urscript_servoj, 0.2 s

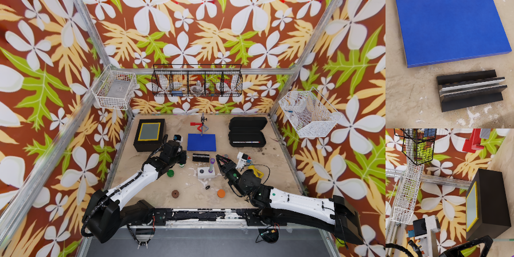R joints 63 52 22 28 31 81, 219 -58 239, 84 54 -5, 6 -17 -98, 25. L joints -32 68 43 -16 1 -23, 297 116 149, 62 -41 -66, -29 -91 29, 4. Camera -125 60 896, 63 1 -78, 0 -100 -1
servoj([1.1082, 0.9113, 0.3810, 0.4833, 0.5428, 1.4178]) # right
rq_move(185) # right
servoj([-0.5621, 1.1874, 0.7531, -0.2812, 0.0148, -0.3963]) # left
rq_move(244) # left

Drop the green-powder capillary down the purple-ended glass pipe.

servoj([1.0860, 1.0204, 0.4921, 0.5345, 0.5624, 1.5757]) # right
rq_move(186) # right
servoj([-0.6188, 1.1765, 0.6905, 0.0318, 0.0895, -0.9087]) # left
rq_move(250) # left
